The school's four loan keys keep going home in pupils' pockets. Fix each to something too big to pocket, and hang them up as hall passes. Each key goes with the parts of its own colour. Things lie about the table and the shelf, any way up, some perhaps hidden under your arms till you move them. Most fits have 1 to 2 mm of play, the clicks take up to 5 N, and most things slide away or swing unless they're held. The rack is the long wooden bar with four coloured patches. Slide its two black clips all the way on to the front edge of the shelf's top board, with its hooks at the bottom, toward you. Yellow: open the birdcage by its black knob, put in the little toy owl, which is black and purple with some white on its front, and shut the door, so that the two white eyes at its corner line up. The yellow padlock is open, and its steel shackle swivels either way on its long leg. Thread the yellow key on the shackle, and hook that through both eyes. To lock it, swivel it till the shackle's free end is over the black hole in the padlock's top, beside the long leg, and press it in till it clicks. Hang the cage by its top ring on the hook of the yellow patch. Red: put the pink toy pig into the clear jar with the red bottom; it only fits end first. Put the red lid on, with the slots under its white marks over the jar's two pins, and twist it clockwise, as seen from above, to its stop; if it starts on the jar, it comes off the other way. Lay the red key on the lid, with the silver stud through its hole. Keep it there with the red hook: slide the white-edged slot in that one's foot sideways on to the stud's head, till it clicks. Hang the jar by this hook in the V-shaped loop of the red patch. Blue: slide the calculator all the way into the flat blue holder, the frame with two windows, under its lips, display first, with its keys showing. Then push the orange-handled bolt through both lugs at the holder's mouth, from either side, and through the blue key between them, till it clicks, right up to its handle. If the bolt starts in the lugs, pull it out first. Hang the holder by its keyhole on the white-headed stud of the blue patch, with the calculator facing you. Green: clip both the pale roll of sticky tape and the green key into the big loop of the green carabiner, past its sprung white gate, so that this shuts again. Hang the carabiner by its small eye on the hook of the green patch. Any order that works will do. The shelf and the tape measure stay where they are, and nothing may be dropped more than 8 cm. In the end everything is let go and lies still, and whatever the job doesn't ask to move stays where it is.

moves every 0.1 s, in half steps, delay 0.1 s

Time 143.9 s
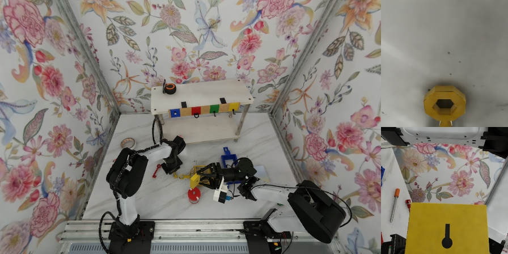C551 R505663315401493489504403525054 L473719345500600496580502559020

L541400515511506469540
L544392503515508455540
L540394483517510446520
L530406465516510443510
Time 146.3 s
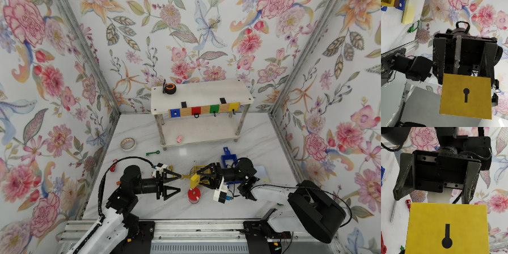C551 R505663314401493489504403525054 L489667310598513513508406534079

L502458489518508491500
L502464489517506492500
L502472494513504494500
L501478496511502495500
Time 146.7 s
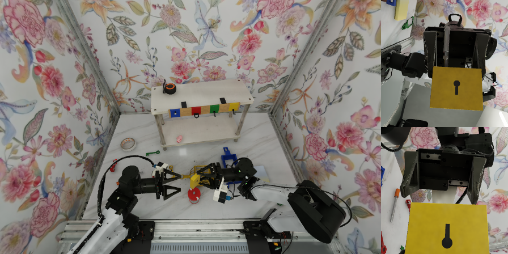C551 R505663314401493489504403525054 L489664309599509511506405530079

L500484500507502497500
L501488503
L501492503
L501498503
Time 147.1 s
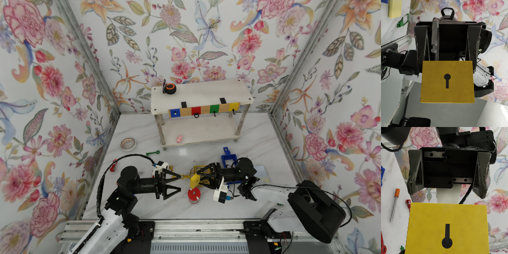C551 R505663314401493489504403525054 L490662309599507509504403526079

L499504504
L499504504
L501504503
hold
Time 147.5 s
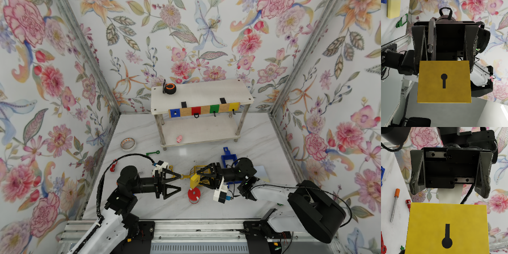C551 R505663314401493489504403525054 L490661309599507509504403526079

hold
hold
L522500510501496498500
L541498515502492497500
L552496520503492495500
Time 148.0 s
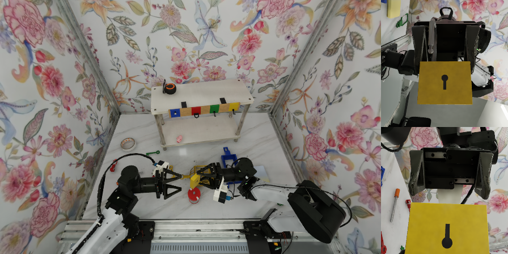C551 R505663314401493489504403525054 L491662309599507508505404526079

L533492522503488495500
L524492521503488495500
L522490514503490495500
L525494509501494496500
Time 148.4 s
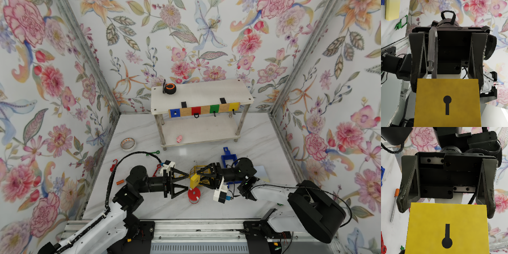C551 R505663314401493489504403525054 L498663310599507509504404526079

L523498508
L519494508
L517490507502498494500
L517490504
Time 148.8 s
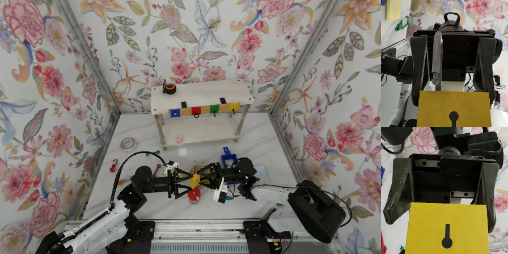C551 R505663314401493489504403525054 L501664310599508509505404527079

L518492505
L513488502501498496500
L508486503
L502484504
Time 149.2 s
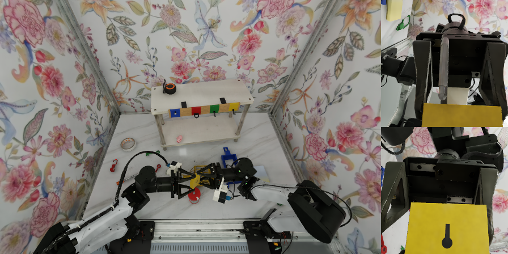C551 R505663314401494489504403525054 L504666311599509509506404529079

L501486503
L499488502
L500486500
L500488500
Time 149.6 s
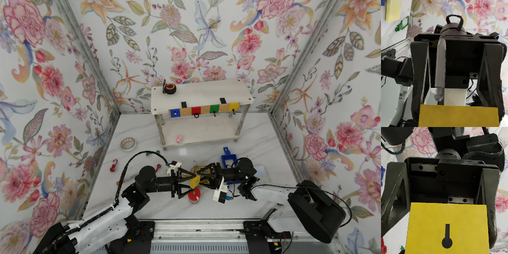C551 R505663314401494489504403525054 L504665311599508510505404529079

L500488500
L500492500
L500496500
hold
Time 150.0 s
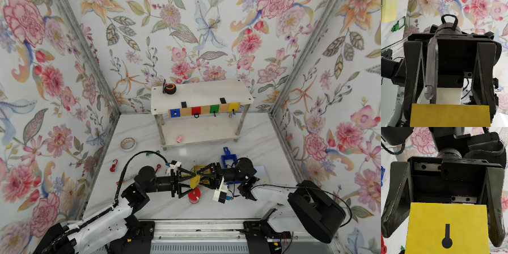C551 R505663314401494489504403525054 L504664311599507510504404528079

hold
hold
L500500500500500500460
L500502500500500500460
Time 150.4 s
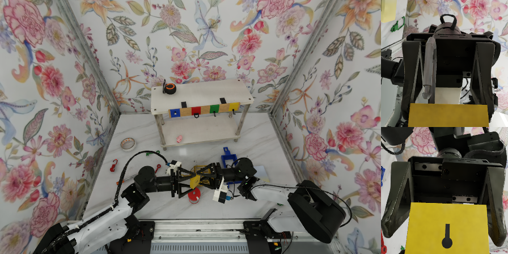C551 R505663314401494489504403525054 L504664311599507510503404528070

L500502500500500500460
L501504498499502502460
L501504498499502502460
L501504498499500502460
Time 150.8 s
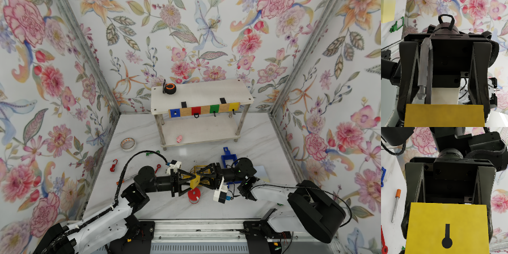C551 R505664314401494489503403526054 L504663311599506510503404528054

L500504500
L500504500
L500504500
L500504500
L500504500
hold
hold
hold
hold
L501504498
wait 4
L498504499
hold
hold
L498504499
L498504499
hold
hold
L500504500
L500504500
hold
L499504502
R501498496502496501514
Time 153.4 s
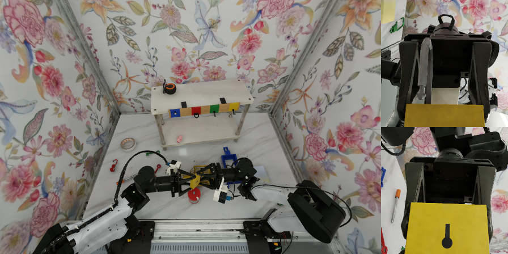C551 R505663314401494489503403526054 L504663311599506511503404528054

R501496488502492501514
R519498493502494501513
R533502498 L500496500
R542502499 L500496500
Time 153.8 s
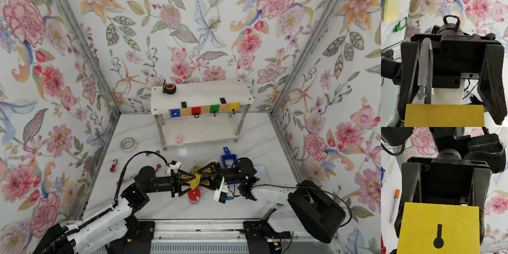C551 R506663315401493489504403525067 L504664311599508511504404529054

R533502493 L500496500
R529500486497494501500 L500496500
R524510482494492498500 L500492500
R525516483491492496500 L500492500505502496490
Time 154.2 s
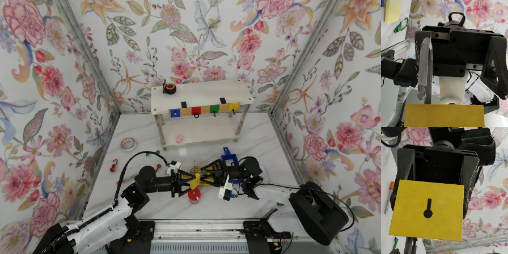C551 R510662317401492491506402521067 L504665311599509511505405530054

R523516487492492494500 L500492500
R522516486492492494500 L501492498505502496490
R522516486491492496500 L501492498
R522520486489492495500 L500494500
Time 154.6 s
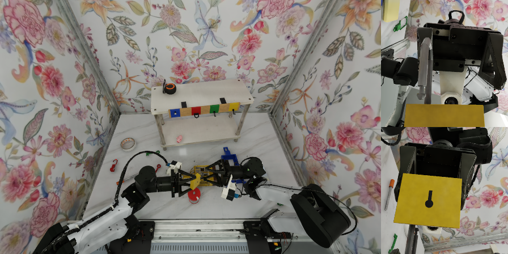C551 R514662318401491492507402520067 L504664311599508510504404529054

R514518486487492494500
R508518484487492494500
R504516483487492494500
R504518483487492494500
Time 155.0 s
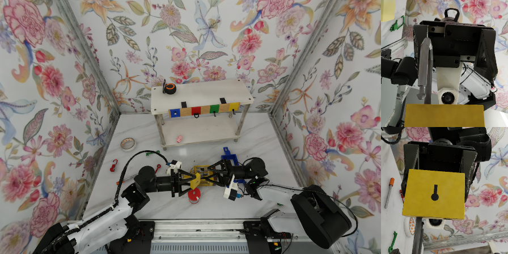C551 R515662318401491492507402519067 L504663311599506510503404528054

R503520485487492494500
R503522485486492493500
R503518488487492494500
R501514491491494496500
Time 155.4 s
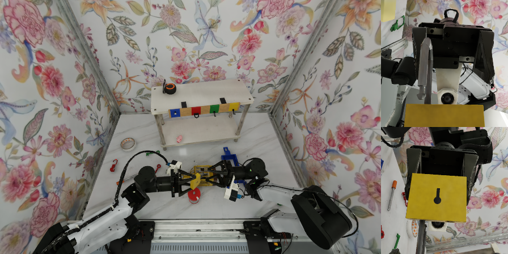C551 R516663316401492490506403522067 L504664311599506510503404528054

R501508496495498497500
R500506500
hold
hold
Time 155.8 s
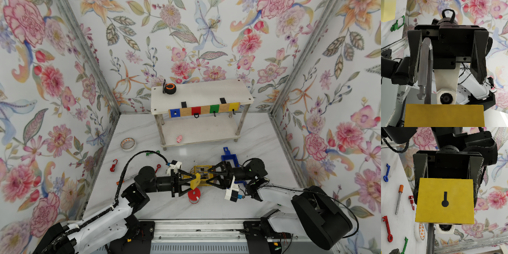C551 R516664316401493489504403526067 L504664311599506510503404528054

hold
hold
R491494496491510496500 L480502508506506513490
R481492492478522493500 L460504517512512525490
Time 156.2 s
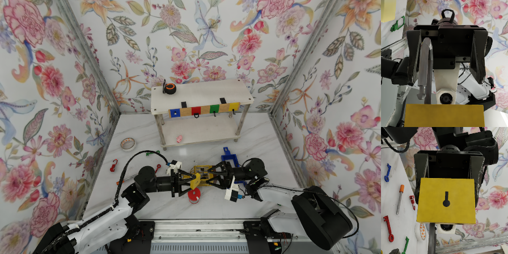C551 R516664316401494489503404526067 L504664311599507510504404527054

R473490490469532489500 L444504516520520535490
R469502496459538485500 L440500496525530538490
R469516511451546480500 L439502483524536540490
R469522518446550476500 L435510478518536541490
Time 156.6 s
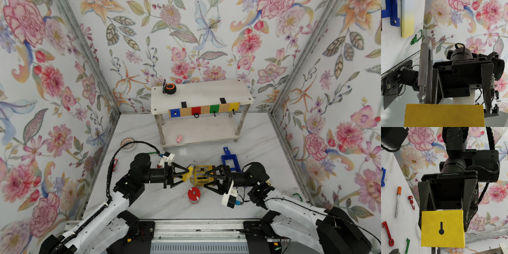C551 R512659310400495498504406534067 L495663318597521510519403515054

R470514521448550477500 L437500487516532537490
R472502524451552480500 L437492490516528534490
R475496527454554482500 L440484493515528532490
R477494523455554485500 L441476495516526530490
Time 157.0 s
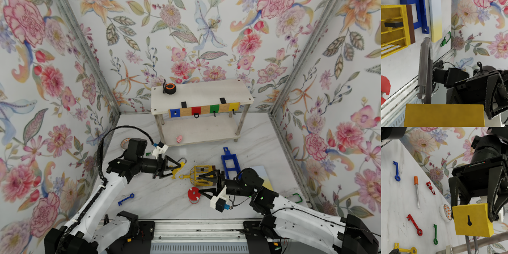C551 R506662307402509515501416555067 L485662325592540506540408500054

R480490523457554486470 L441478502518524531490
R480484523457554488470 L440486503517522533490
R481486526459554490483 L438492507516522534490
R481488526459554490500 L437496511516520534490
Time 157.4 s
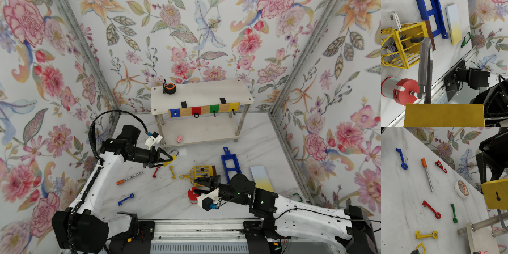C551 R501662307408525531504429570038 L476658332585552506553417484054

R480492527461552491500 L436502513516520534490
R480492527461552493500 L436506513516518534490
R478496529461550493500 L438510514516518534490
R478500529460550495500 L438512517516518534490
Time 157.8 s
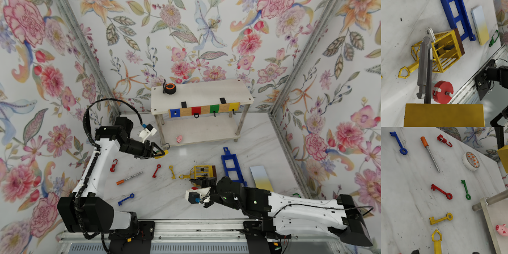C551 R497664308420541543513443581038 L465658340575565510564430469054

R476506532462548496500 L440516518516516534490
R476512532462548496500 L439518520516516534490
R475522538463546495500 L441522521514514533490
R472526542462544496500 L441522523516514534490
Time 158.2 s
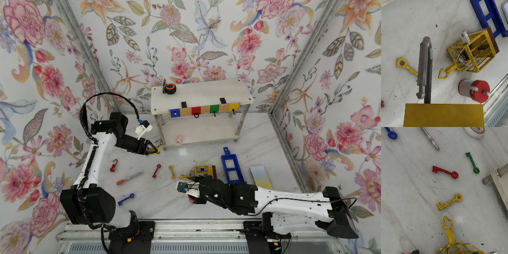C551 R493669313434557549527457586038 L456661346564576514573447457054

R475534548462542496500 L442524526517514533490
R478538551462542496500 L441522528518514531490
R479542546462540496500 L438522531518512531490
R477546538460538495500 L437524533517512533490
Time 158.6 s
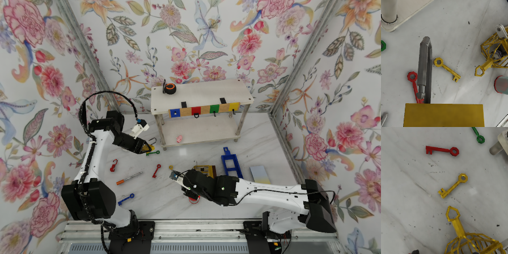C551 R490677320449571550542470586038 L446666352552583520577464448054

R478548533460538495500 L436526532518512534490
R478548533459536492500 L433532532517512535490
R478548533461536493500 L453524520509508525490
R475548534462534492500 L474520502500506514490
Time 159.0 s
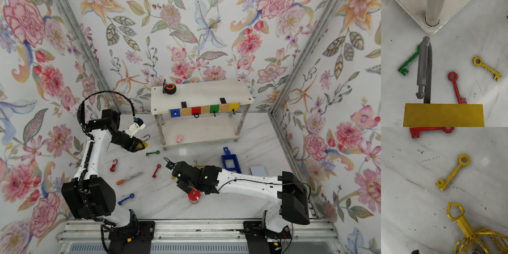C551 R487686327463582543556483581038 L436669359539587529579484441054

R474546536465534491500 L494514491494504506490
R472546539467532492500 L500512486492502502490
R472542539471530493500 L501512484488500499490
R475538534473526494500 L502512482488500499490
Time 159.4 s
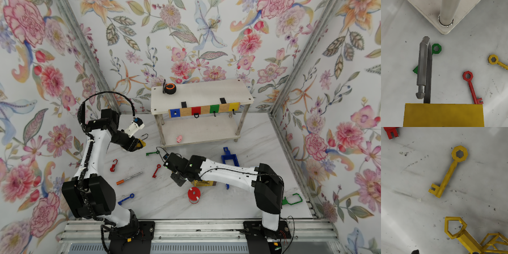C551 R483694335475591534569492572038 L434670361536588531578490439054

R477530528477522494500 L502510482489500498490
R481524521482516495500 L504506483491500499490
R485520516485514497500 L503504488494500498490
R487518513488510497500 L503502492
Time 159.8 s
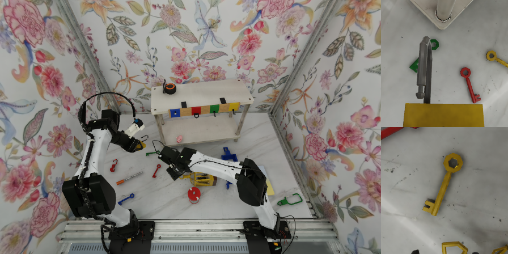C551 R479699340481594527576497565038 L434671360536589528578488439054

R488518511489510498500 L502500497
R488516511491508499500 L501500498
R489516512491508499500
R487514513491508499500
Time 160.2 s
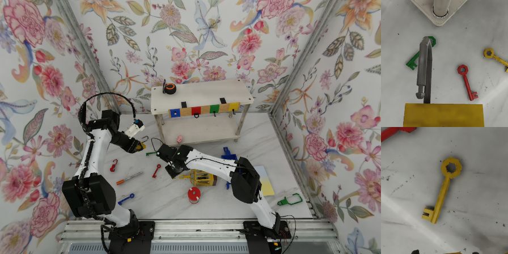C551 R478701342483596524579498562038 L434671359536589527578487439054

R487514513493508500500
R490512508496506499500
R496510502
R494506501
